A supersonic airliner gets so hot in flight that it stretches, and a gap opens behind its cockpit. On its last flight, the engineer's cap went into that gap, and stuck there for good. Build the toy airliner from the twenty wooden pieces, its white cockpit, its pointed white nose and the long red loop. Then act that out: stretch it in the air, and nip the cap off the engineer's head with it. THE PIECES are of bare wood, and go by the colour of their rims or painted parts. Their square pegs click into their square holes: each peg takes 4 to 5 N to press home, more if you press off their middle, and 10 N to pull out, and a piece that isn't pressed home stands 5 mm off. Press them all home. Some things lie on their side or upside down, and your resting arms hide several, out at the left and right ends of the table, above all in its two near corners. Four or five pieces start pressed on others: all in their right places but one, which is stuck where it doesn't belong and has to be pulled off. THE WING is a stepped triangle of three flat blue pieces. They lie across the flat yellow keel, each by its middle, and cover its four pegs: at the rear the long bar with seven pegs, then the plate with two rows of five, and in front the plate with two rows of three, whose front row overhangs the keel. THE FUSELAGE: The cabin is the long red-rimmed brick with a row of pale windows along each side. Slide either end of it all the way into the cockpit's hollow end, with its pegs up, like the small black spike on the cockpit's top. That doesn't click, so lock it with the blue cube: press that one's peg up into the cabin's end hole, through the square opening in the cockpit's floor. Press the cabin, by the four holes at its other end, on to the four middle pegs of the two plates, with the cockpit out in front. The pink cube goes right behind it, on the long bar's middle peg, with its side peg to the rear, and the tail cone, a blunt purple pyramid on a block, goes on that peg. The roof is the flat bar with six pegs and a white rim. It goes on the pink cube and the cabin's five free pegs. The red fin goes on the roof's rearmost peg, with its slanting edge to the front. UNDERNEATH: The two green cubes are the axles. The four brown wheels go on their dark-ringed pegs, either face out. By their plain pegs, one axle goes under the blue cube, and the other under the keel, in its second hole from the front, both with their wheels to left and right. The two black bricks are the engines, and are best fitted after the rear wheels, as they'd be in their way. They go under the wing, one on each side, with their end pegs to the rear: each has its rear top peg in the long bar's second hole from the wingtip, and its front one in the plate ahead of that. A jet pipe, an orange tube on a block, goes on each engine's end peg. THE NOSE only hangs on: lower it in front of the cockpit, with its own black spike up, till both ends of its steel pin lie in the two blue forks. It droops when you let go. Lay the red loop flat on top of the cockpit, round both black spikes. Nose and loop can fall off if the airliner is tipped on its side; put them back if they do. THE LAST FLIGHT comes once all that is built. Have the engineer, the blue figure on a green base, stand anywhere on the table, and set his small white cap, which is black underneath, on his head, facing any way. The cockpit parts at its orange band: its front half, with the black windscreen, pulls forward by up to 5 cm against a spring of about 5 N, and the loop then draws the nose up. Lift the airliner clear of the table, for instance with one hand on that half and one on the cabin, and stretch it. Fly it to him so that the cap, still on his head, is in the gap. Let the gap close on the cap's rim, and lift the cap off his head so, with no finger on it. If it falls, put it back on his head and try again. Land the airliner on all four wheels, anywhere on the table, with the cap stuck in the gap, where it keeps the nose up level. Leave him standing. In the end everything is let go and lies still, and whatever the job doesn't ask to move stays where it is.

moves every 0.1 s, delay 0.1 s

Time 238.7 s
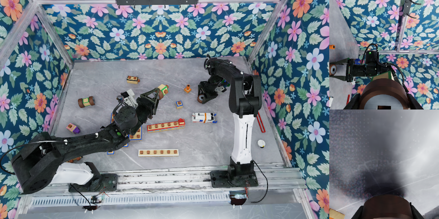C559 R555718399475596492530500405051 L495657366554500584502400499052

R491444501511499509490 L508493500500529497490
R490451500514499512490 L507491495501532497490
R486458498517498515490 L507491491501533498490
R482463499520497518490 L507491489501534498490
R481463502523497519490 L509490488501534498490
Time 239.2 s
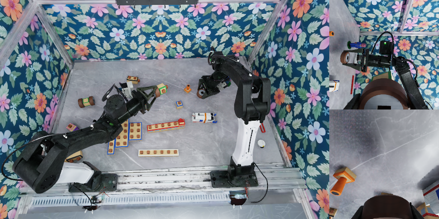C559 R551703396464593501529513405051 L493659369575502566502400501052

R480460505526496520490 L509490489501534498490
R479457504527495520490 L508490490501533498490
R479455503528494520490 L505491491501533498490
R480455499529493520490 L500493491501532498490
R481455496529492520490 L496494491501531499490
